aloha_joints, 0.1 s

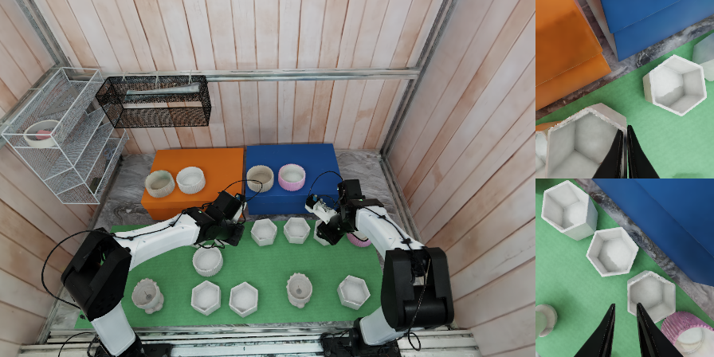R joints 3 88 57 -41 -18 -41, 320 -239 84, 28 33 -90, 71 -70 -3, 30. L joints -40 103 69 -28 -6 -11, 339 43 68, 41 -21 -89, -46 -89 0, 4. Camera -120 -64 885, 64 -1 -77, -3 -100 -1
[-0.692, 1.804, 1.197, -0.491, -0.096, -0.196, 0.04, 0.048, 1.536, 0.992, -0.709, -0.318, -0.708, 0.33]

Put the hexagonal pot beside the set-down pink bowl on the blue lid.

[-0.692, 1.804, 1.197, -0.491, -0.096, -0.196, 0.00, 0.013, 1.484, 0.927, -0.669, -0.326, -0.724, 0.33]
